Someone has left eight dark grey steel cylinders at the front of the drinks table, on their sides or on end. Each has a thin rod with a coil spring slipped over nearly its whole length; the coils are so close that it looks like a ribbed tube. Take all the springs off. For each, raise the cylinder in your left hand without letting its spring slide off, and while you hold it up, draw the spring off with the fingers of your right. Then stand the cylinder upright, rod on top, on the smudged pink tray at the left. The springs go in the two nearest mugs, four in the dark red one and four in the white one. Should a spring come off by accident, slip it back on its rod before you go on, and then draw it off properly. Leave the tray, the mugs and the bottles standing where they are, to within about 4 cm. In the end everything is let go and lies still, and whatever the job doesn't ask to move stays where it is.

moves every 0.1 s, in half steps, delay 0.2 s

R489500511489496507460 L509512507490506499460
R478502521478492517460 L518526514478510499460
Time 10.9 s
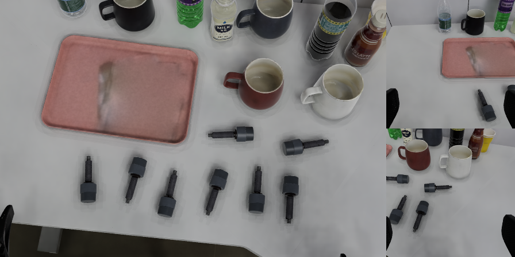C570 R569672268496554584599490510100 L419671286515546588598505481100

R456500541459492531460 L529546525456514501467
R440496555448492542464 L540560534440516501486
R429496568441500549477 L548566537428514500500
R445498551458504535492 L535540524451508498500
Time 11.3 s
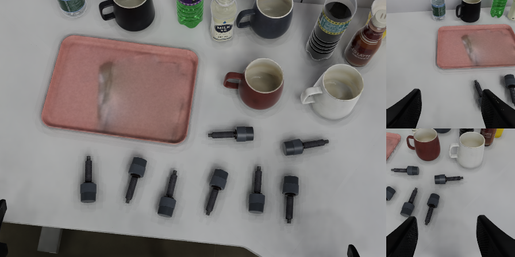C570 R564673274485568571599506516037 L422677289519562576597502474052

R438498557456510535500 L537538526450506500500
R426494577452524538500 L542546533440500503500
R413492599444532543500 L551558542428496506500
R397494606445540549500 L552566548425488511500
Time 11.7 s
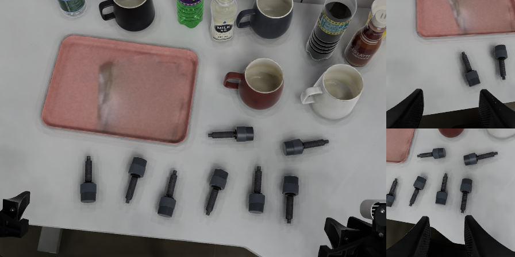C570 R554674284471582549595530506030 L429685295522584550595492470052

R392494609447546550500 L558572552425484511500
R390494609451552550500 L564584551427478510500
R388496611451556548500 L568594553429472512500
R388496611453558548500 L561606537434472518500
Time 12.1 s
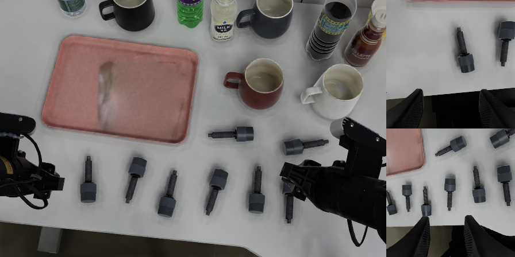C570 R538676301459586530581550470030 L437697305513599511598489482052

R388494611455560547500 L553612524438472519500
R392494609457558545500 L532594502457480515500
R395496605459556543500 L517574490475488509500
R415496582468544536500 L511540489488494503500
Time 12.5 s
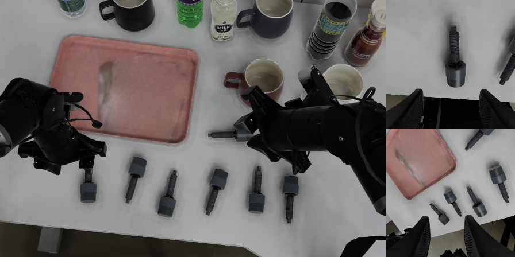C570 R520677319447581524551554433030 L445715311503597477600497500052

R435498562475534527500 L509522495
R462496535486520516500 L507512495
R480496516493510509500 L505508493
R491496505 L505508493
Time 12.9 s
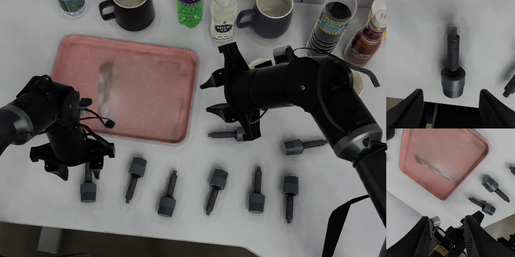C570 R508677330440576524526548416030 L446719311502597474600498502052

R492496503 L505508493
R494498503 L504506496
R494498503 L502504496
R494498503
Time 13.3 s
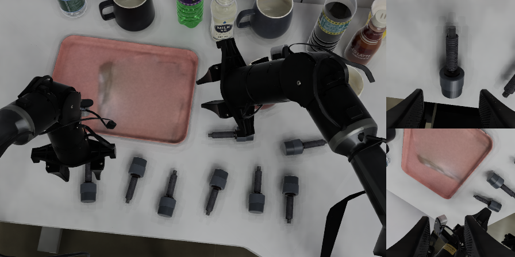C570 R508677330440576525524547415030 L447720310502596473600498502052

R496500502
hold
hold
hold
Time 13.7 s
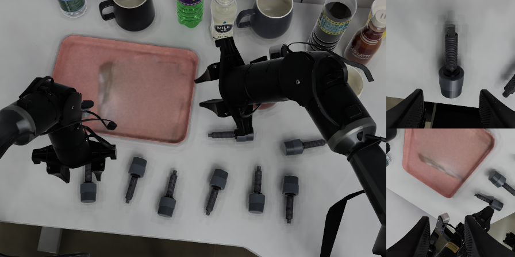C570 R507677330439575525524547415030 L447720310502596473600498502052

hold
L500516496494500499500
L501534492488500499500
L499548490484500498500
L499552490482500498500
L497550490484502498500
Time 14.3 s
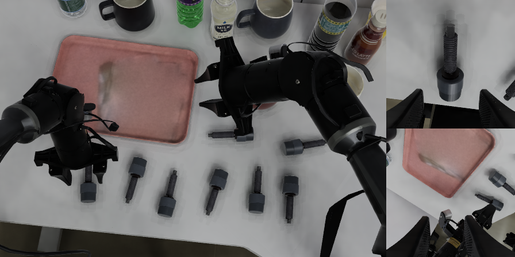C570 R507677330439575525524547415030 L447725309502595467600499503052

L497546490484502498500
L498528496490500497466
L498512500496500498466
L498500504500500498481
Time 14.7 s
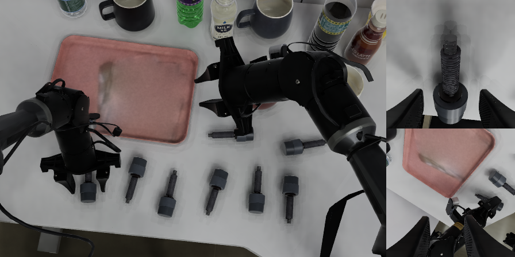C570 R507677330439575525524547415030 L447733306503591458600499503037

L499498506502500498486
L499500506502500498486
L499500506502500498486
L500498504
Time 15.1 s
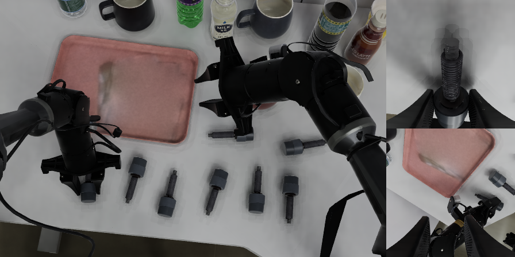C570 R507677330439575525524547415030 L447733306503591458600498503032

L500500504
L500482504506506501490
L500464504512510501490
L501456508529528503490
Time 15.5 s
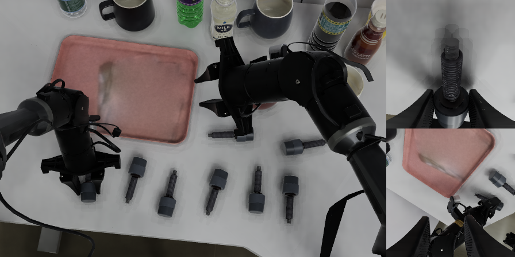C570 R507677330439575525524547415030 L447733307503591458600498503032

L503454506543544503490
L507460509553556504490
L512462515559558501490
L519462526560560499490
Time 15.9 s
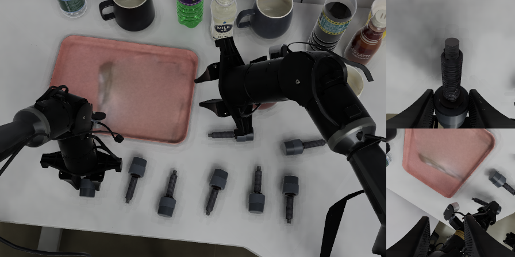C570 R507677330439575525524547415030 L448727308497597477598499482032

L528460533562560495490
L539460542561560491490
L550458551563562487490
L563456559563562485490
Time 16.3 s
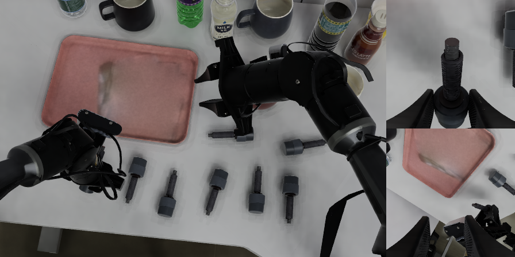C570 R507677330439575525524547415030 L452721311496599511586509451032

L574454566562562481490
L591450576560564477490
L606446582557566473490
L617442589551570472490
